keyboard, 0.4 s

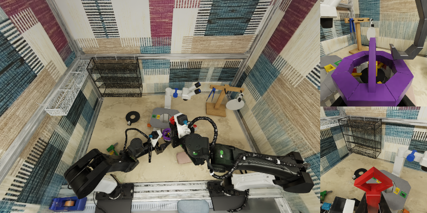R 51 519 319, -46 19 87, 89 2 46, 14. L 32 697 341, 89 1 46, 46 0 -89, 56. Camera 884, -1 77 63, 100 1 0

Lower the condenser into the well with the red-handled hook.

R> a4 f2 w3 x14 L> a1 f1 w1 x6
